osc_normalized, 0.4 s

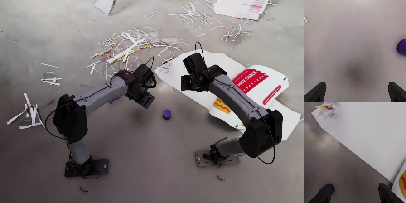R 310 -212 177, 48 -2 -88, -8 -100 -2, 69. L 287 28 112, 21 -14 -97, -62 -78 -2, 88. Camera -165 -10 898, 49 -1 -87, -7 -100 -2

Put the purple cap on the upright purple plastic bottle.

[-0.158, 0.163, -0.135, -0.013, 0.040, 0.180, -0.51, 0.169, 0.238, 0.011, 0.037, 0.042, 0.063, -0.92]
